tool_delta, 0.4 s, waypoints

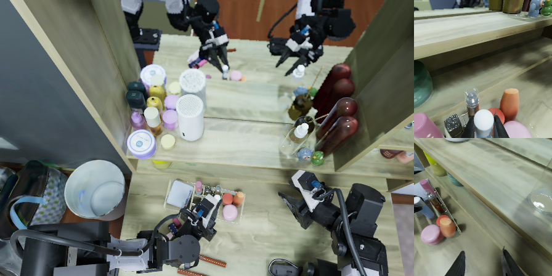R 216 745 178, -58 51 63, 74 0 68, 37. L 34 802 162, 59 24 77, 79 -2 -61, 18. Camera 896, 1 92 40, 100 -1 0

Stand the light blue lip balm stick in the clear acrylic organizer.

R501500500500500500501 L464498509502496502487
